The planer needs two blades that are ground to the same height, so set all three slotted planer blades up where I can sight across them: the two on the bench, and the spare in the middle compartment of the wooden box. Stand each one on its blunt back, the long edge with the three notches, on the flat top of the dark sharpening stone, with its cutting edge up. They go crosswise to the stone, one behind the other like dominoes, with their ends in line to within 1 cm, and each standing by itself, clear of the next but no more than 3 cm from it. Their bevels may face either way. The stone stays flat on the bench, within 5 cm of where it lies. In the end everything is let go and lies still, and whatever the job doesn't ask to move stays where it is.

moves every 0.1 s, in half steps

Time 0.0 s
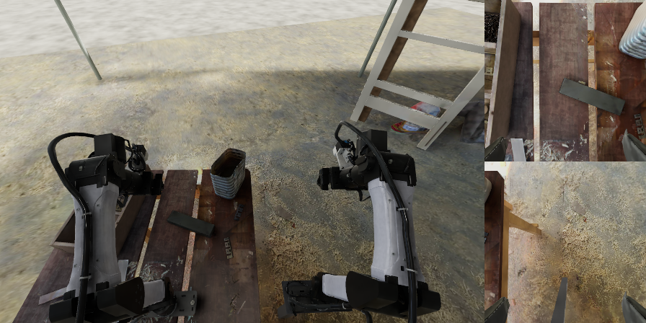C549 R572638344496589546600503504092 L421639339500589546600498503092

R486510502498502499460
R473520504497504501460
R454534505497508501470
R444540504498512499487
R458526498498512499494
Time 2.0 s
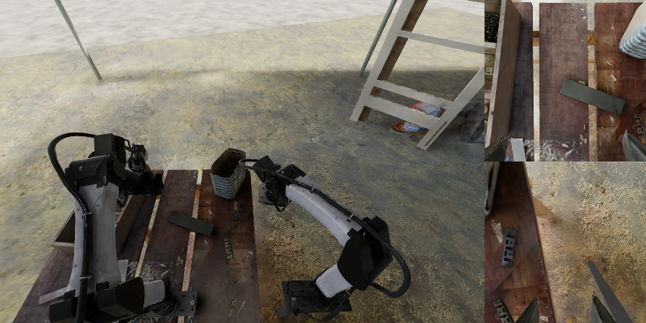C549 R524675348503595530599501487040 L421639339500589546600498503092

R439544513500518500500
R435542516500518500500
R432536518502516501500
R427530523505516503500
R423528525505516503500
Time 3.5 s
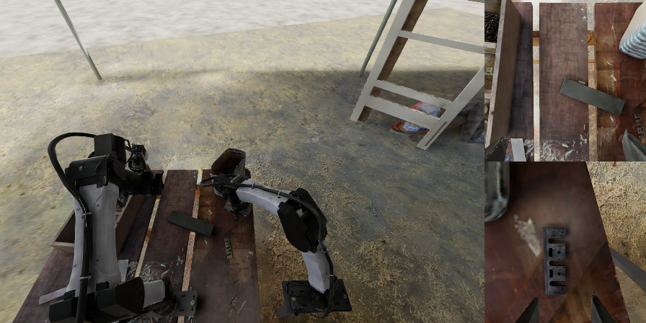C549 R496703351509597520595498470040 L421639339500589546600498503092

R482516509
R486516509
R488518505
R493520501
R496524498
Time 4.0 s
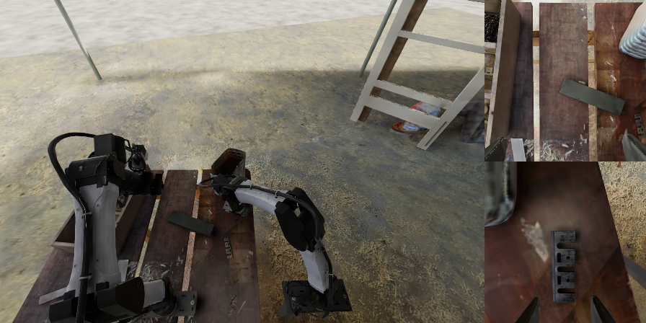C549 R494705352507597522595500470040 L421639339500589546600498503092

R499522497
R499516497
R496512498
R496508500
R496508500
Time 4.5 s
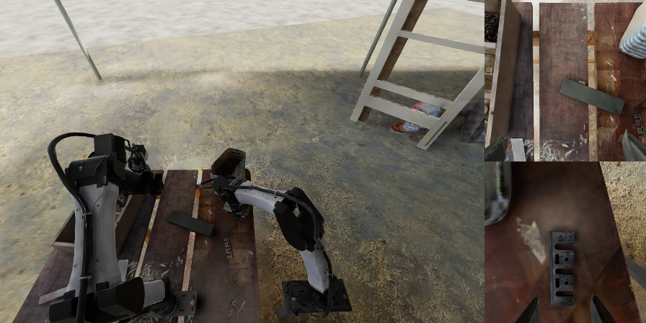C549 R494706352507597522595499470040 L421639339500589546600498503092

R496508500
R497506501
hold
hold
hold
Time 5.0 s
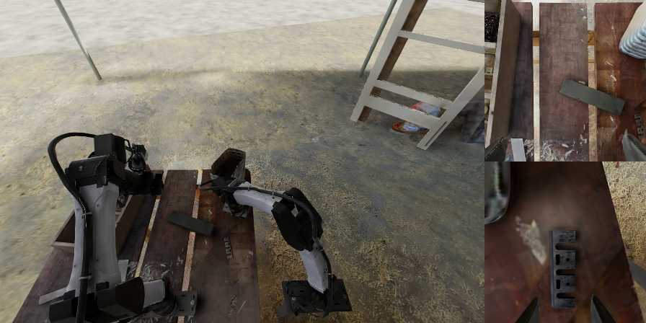C549 R494707352509597522595499470040 L421639339500589546600498503092

hold
hold
hold
R498512499
R496522500
R499524497
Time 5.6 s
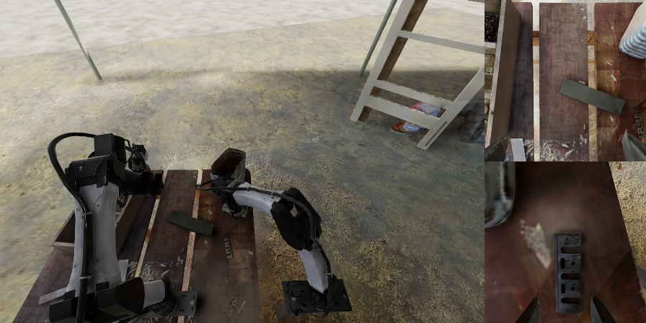C549 R493709352508597524595500470040 L421639339500589546600498503092

R504524493
R503520495
R502520496
R502516496
R505516496
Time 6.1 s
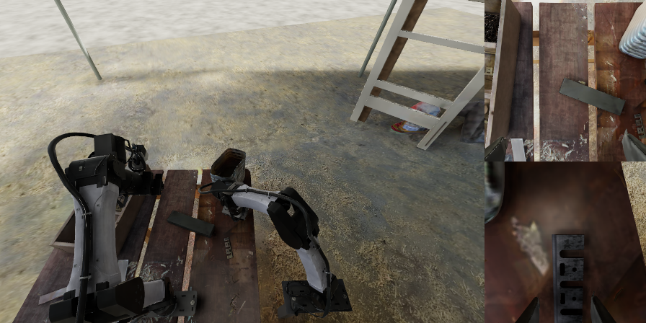C549 R493713352508597523595499470040 L421639339500589546600498503092

R505516496
R505516496
R505512496
R505510496
R505510494
R505510494
R505510494
R505510494
R505510494
R505510494
R505510494
R505510494
R505510494
R505510494
R505510494
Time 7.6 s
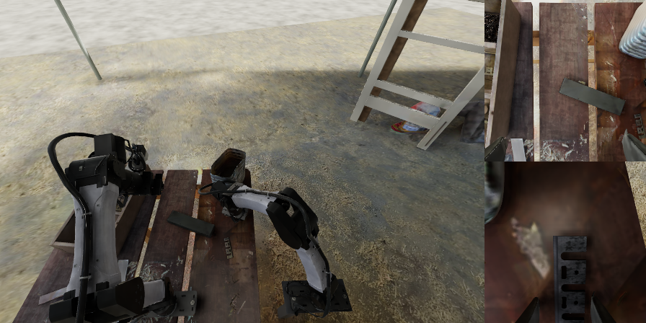C549 R493713352508597524595500470040 L421639339500589546600498503092

R505510494497500501476 L511508497496504495460
R505512494497500501476 L520518492493506492460
R500500500500500500489 L500500500500500500460
R500500500500500500492 L500500500500500500478
R500500500500500500492 L500496500502500501490
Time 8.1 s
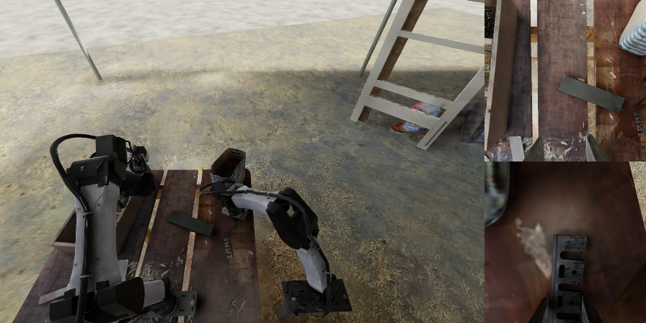C549 R492714353507596525595501470026 L421640338501590544600498503032

R500500500500500500492 L500496500
L500496500
R500502500 L500496500
L500496500
L500496500
L500496500
L500496500
L500496500
L500496500
L500496500
L500496500
L500496500
L500496500
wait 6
L511506497497504496500
L521514495494506490500
L538530488489512483500
L554544483482518475500
R495478504501500503490 L569562475474522468500
R488456510503500506490 L577568473472526463500
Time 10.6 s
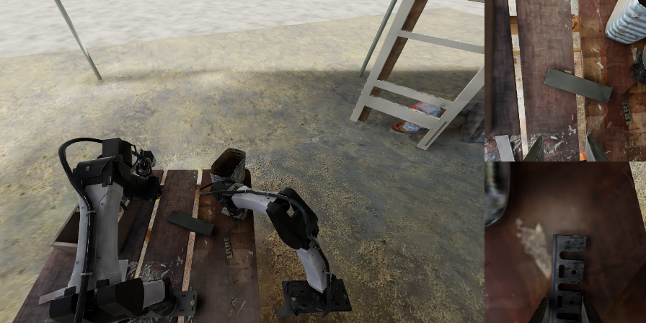C549 R492714353507596526595501470026 L428645336512592537599488497032

R487454511505500507490 L562556481477520470500
R483430507506500510490 L564556482476522467500
R479406500507500513490 L570562478473524465500
R476404503510500516490 L559556481475520471500
R460396486516500531490 L561554482476520469500
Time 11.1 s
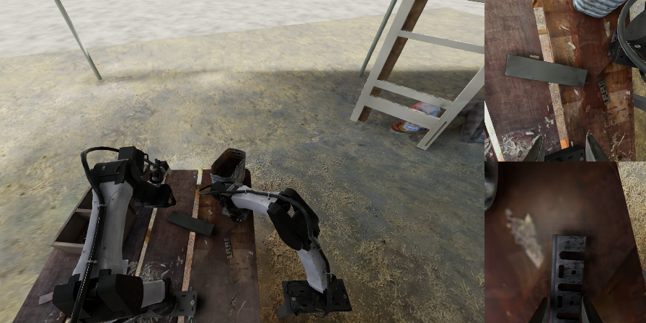C549 R493711350509597524595499470026 L438654332530592524595472487032

R453394464519500542490 L563554479475520466500
R460406452515500540490 L561554478476518469500
R466424439512502538490 L563554479474520468500
R473438431511504540490 L566554478475520466500
R476444433508504536490 L560550480476518469500
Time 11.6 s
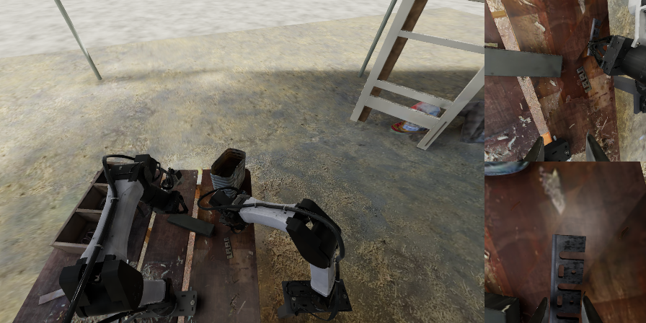C549 R488704338490594531594520471025 L448662328546589508588456482032

R472434433509504539490 L563552479476518467500
R465430434511504544490 L566552478476520465500
R468432440510504541490 L560548480476518467500
R466432439510504541490 L561548478476518467500
R468434440510504541490 L563546479476518467500
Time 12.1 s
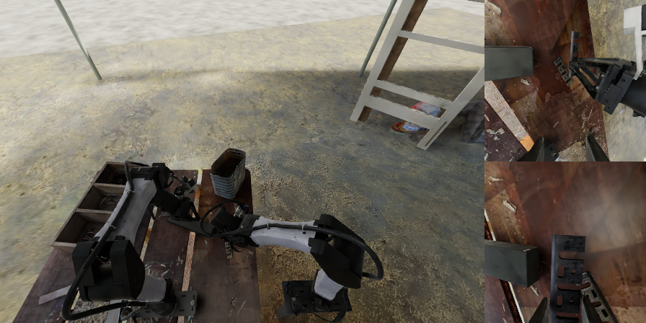C549 R482699324470588536587541473025 L458671325559581492578441478032

R473436443510504537490 L559542477476516467500
R478436457509506534490 L554540479479512471500
R482440470511508531490 L550536479483510476500
R485444476510508528490 L544532480484508478500
R487446482509506523490 L538528479484506483500
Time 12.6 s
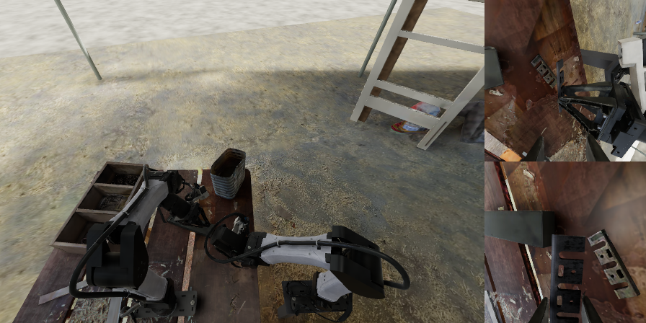C549 R479696314457581539580554474025 L466677323566573481569431476032

R488448489508506520490 L532524483485504485500
R488448493508504520490 L527520483486502488500
R489448494509504518490 L524520483486500488500
R489448494509504518490 L522522484487498491500
R488446493509502518490 L523522483486498493500
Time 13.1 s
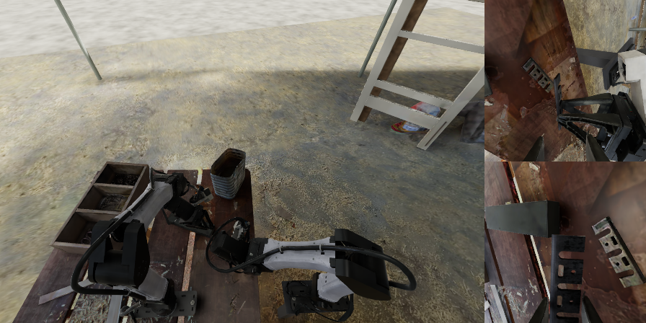C549 R478695310453579541577559474025 L469680322568571479566429474032

R489448494509502518490 L523522483484496492500
R489450499507502517490 L520516483484496492500
R492452503506504514490 L515512485486496493500
R493452505507502513490 L512510486486496493500
R493452505507502513490 L510510485485498494500
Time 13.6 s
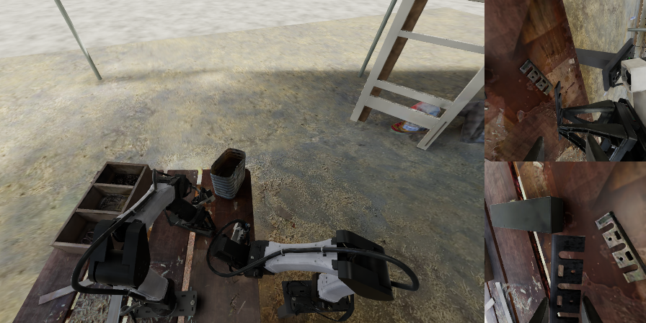C549 R477695309452577542575561475025 L470681322568570479565429475032

R493454505507502513490 L510508485487498495500
R493454505505502512490 L509508487488498493500
R495462504504502509490 L508508489489498494500
R495474504503500506490 L505506494491498495500
R495486502 L502502496
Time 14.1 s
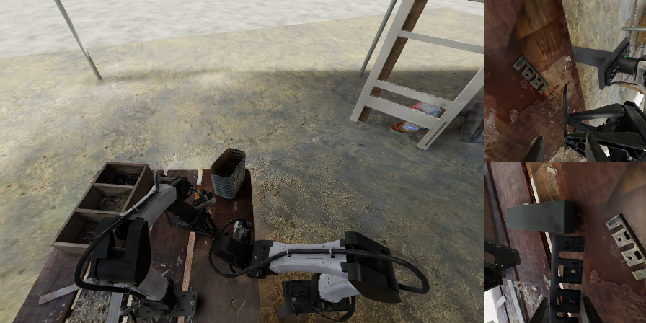C549 R477690310449574544572565475025 L472682320570567476564426479032

R495490502
R496492500
R495492502
R495492502
R495492502
R496494500
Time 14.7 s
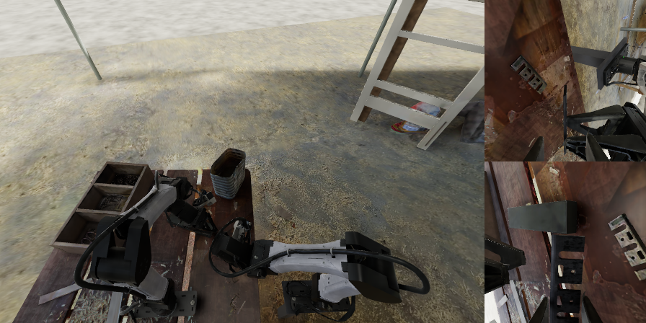C549 R476689310448573544571565475025 L472682320571567476563425480032

hold
hold
hold
L511510501497502501500
L521518500496504500500
L519516499493502501500
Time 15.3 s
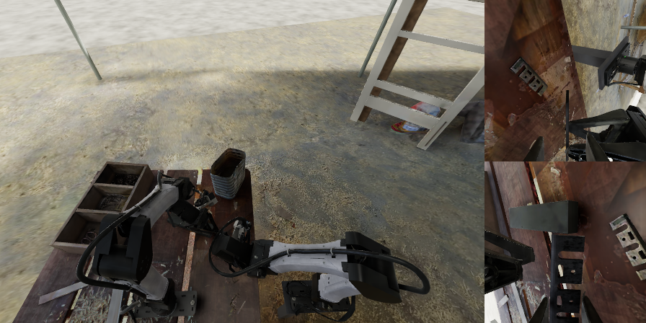C549 R476689310448573544571566476025 L473684320570566474563425480032

L519512494493500501500
L520510497
L521512495496500500500
L514508494
L514508496
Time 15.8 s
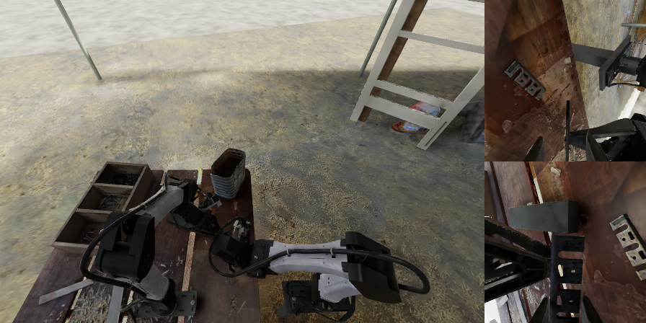C549 R476689310448573544572566476025 L476687320570566472563425481032

L514508496
L516508495
L514508494
L511504497496498498495
L506500497496498498495
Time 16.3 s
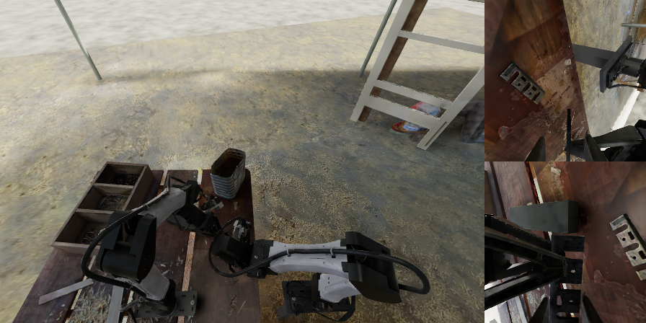C549 R476689310448573544572566476025 L478689319570566472563425481028

L505498498498500499491
L504498500500500500493
L504498500500500500491
L504500500500500500494
L504498500500500500491
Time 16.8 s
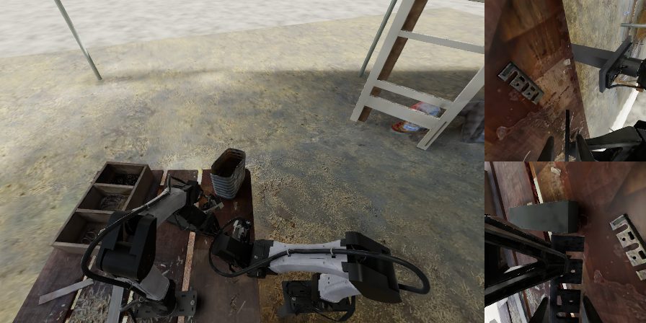C549 R476689310448573544572566476025 L478689319570566472563425482013

L502498501500500500493
L502498501500500500489
L500498500501500498493
L500500500
hold
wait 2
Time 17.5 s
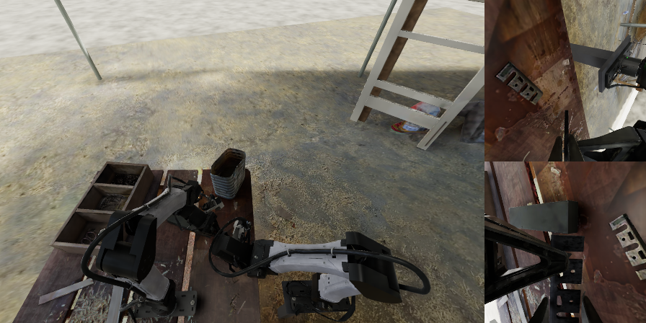C549 R476689310448573544572565476025 L479689319570566472563425481003

R500500500500500500514
R500500500500500500513
R500500500500500500509
hold
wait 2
R505494494
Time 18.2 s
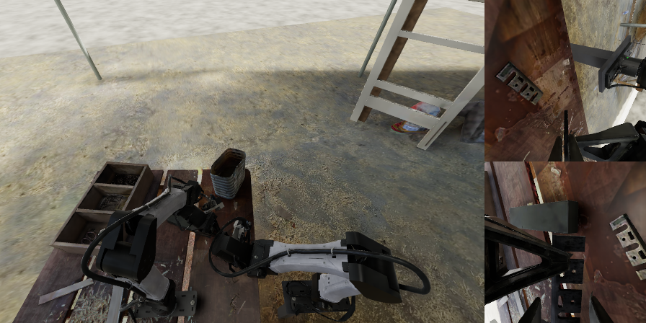C549 R476689310448573544572565476038 L479689319570565472563425482003

R513484489
R525466477498500499500
R535452471499500497500
R527468483501492489500 L495500506502500505498
R519492499501486480500 L486500513505500512498
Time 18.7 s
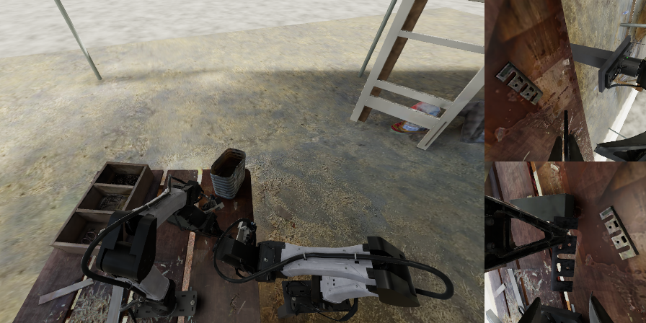C549 R481682305450576541576562479038 L478689318570566472563425482003

R512524511501480469500 L475500523509500523498
R509540514497474462500 L464500535514500530498
R508550520496472460500 L453498547518500539498
R509552518496470460500 L443500553521500545498
R507550517496468460500 L435502559523500551498
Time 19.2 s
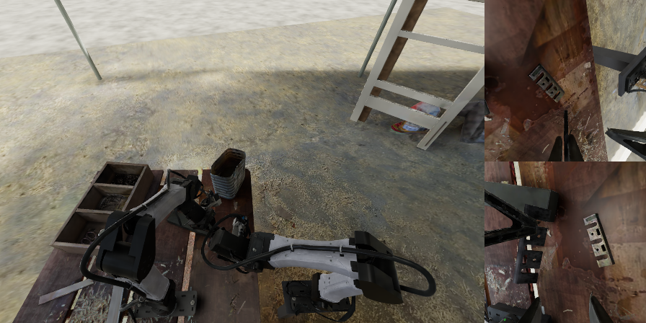C549 R483688307463587533591542493038 L473689324557578476575438475003

R509550518497468458500 L430502560522500552498
R509548518497468458500 L427502561521498554498
R510550519496468460500 L425504560520498556498
R509550521496468460500 L424506559519498558498
R512550520496470460500 L422504558519498558498
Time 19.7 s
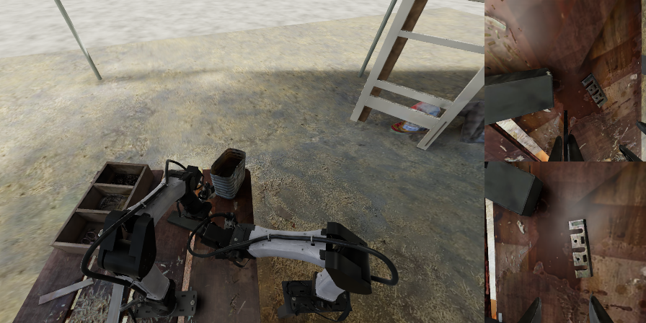C549 R484695309481595526598516512038 L463690333532594487588465469003

R512554520496474464500 L425502558522498557498
R513560518496478469500 L427500557520498556498
R514548516497486476500 L443498545515498544498
R516542513498492483500 L457508539514500534498
R513534514498498490500 L467518532513502527498
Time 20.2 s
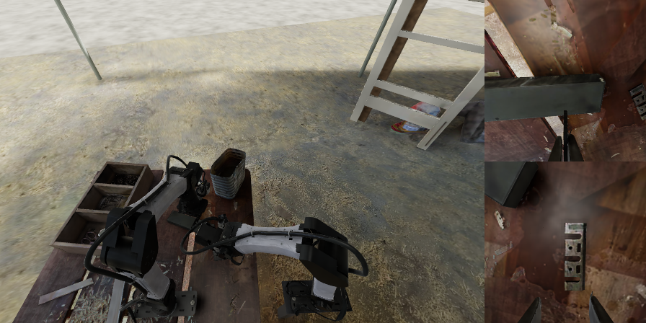C549 R483702310491597523597503526038 L453692339510599495594489468003

R514536512500502491500 L473522526510502523498
R515538510499504493500 L475526514505500521498
R518538509497504492500 L478524507500500518498
R523534508498504490500 L482522504499500515498
R526534507497504489500 L485522503500500513498
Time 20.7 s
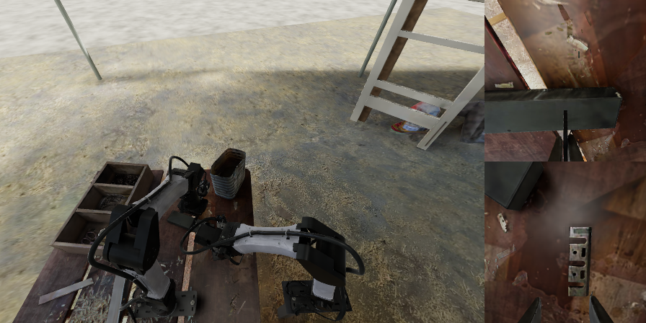C549 R482703311490597524596503527038 L452696342505600499594495467003

R526532507498506490500 L486522502501500512498
R526532507498506490500 L488524501499500511498
R526532507498506490500 L488522501499500511498
R524528506498504490500 L488518501499500511498
R516518504499504493500 L488510501499500511498
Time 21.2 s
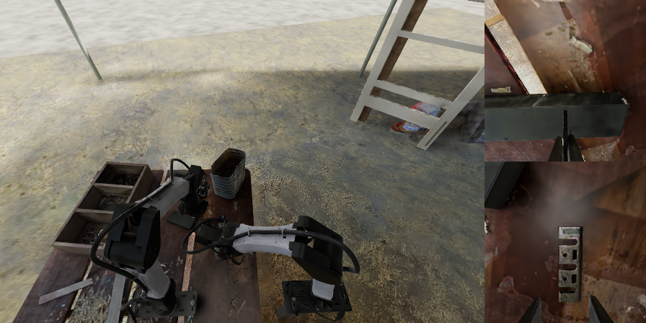C549 R485706311494597523597500525038 L452699342505600499594495467003

R508506502 L488508501499500511498
R504502502 L488506501500500509498
L487506502502500510498
L488506501500500509498
L490504502500500509498
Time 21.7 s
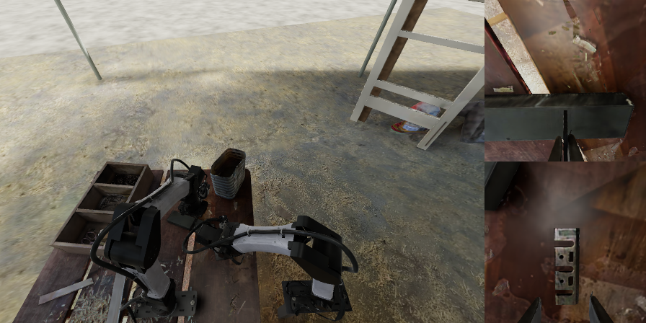C549 R485707312495597523597499525038 L451699342502600499594497467003

L495504502499500506498
hold
hold
hold
hold
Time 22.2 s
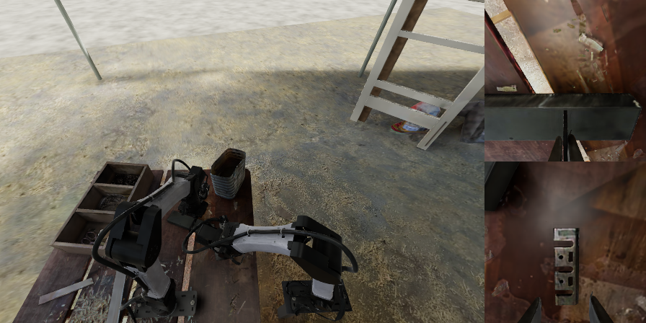C549 R485707312495597523597499525038 L450700342500600498594499467003

hold
L501496503
hold
L501496503
L503496504
R502512501 L503506504
R501522503 L503514504503502499498
R501524503 L501516503
R499520502 L499518497
R497516501 L498522490
R496518503 L498524487496504500498
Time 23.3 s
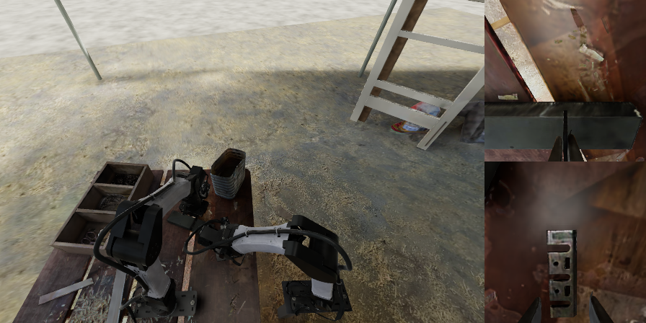C549 R486711312496597523597498524038 L450701344500600501594500467003

R497514501 L498522487
R497514501 L498522487
R496514503 L498522487
R496512503 L496520486
R497508501 L496518486
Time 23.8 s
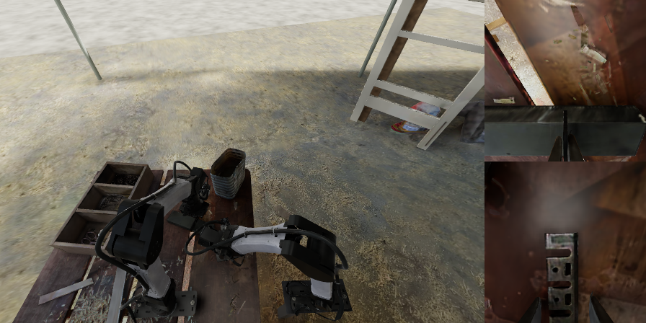C549 R486713312496597523597499524038 L450703344500600500594500467003

R497508501 L498514487
R500508500 L497514489
R500508500 L497512489
R500508500 L497512489
R501508498 L497510489
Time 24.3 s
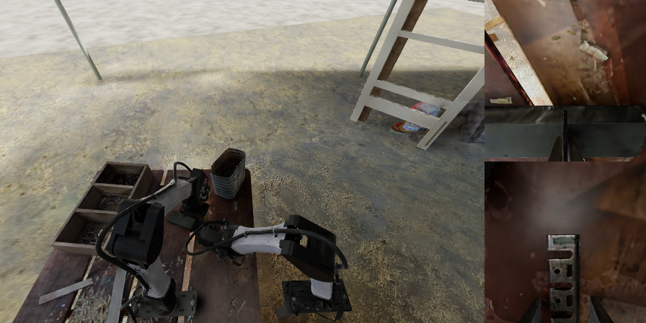C549 R485713312495597524597499524038 L450704343500600499594500466003

R501508498 L498506495
R503508499 L498506495
R504508497 L498504495
R504508497 L498504495
R504508497 L498504495
R504508497 L498504495
R504508497 L498504495
R504508497 L498504495
R504508497 L498504495
R504508497 L498504495
R504508497499496497479 L498504495
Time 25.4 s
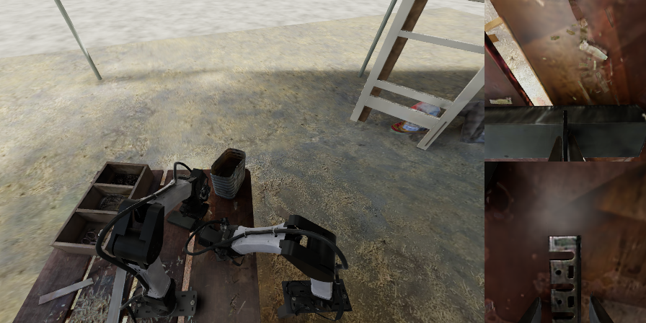C549 R485713313494597524597500524032 L450704343500600499594500466003

R504510497499496497479 L498504495
R509508496497498496490 L498504495
R509508496498498495492 L498504495
R509508496497498496492 L502496505503500499529
R509508496497498496492 L502488517505500498529
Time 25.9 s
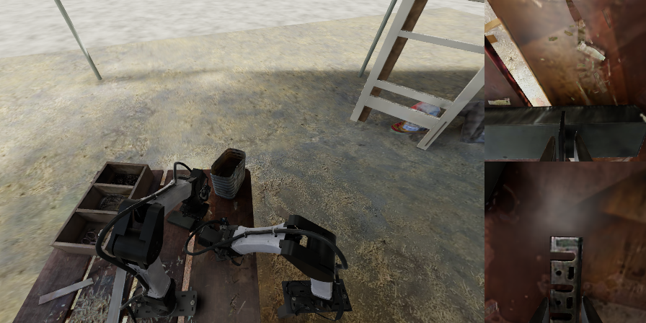C549 R484713313493597524597501525025 L451704343501600499594499466022

R500486500500498500490 L502484517507500499518
R492462503501500503490 L502478517507500499500
R489436503503498504490 L502470517507500499500
R486408506503498506490 L502460517507500499500
R469402508515488506490 L501450519510500498500
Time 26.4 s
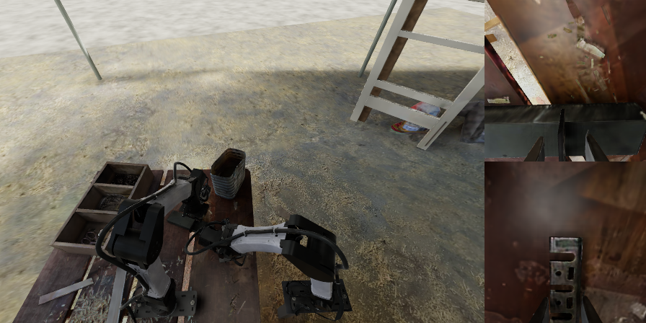C549 R489712311502598521596492526025 L450704342501600498594499465031

R455402513526478507490 L503440524512498499500
R455418513533468502490 L503420524513498498500
R461432505534462495490 L505404525514498498500
R462436503535462494490 L509396514517508493500
R463438506536462492490 L512398499516518490500
